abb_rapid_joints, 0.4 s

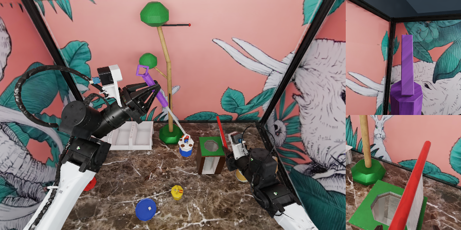R joints 17 58 51 -10 2 -10, 349 -200 298, 92 25 -31, 31 -94 17, 41. L joints -22 82 100 11 36 -24, 317 67 618, 43 -81 39, -90 -43 9, 18. Camera -48 15 882, 70 1 -71, 0 -100 -1
T_ROB_R: MoveAbsJ [17.4,57.9,50.6,-10.1,2.1,-10.0], vmax, fine, tool0;
T_ROB_R: g_MoveTo 40.9;
T_ROB_L: MoveAbsJ [-22.0,82.0,100.0,11.1,36.2,-23.6], vmax, fine, tool0;
T_ROB_L: g_MoveTo 17.8;

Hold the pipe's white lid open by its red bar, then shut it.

T_ROB_R: g_MoveTo 40.3;
T_ROB_L: MoveAbsJ [-30.3,65.4,89.5,-11.4,3.8,-6.6], vmax, fine, tool0;
T_ROB_L: g_MoveTo 0.0;
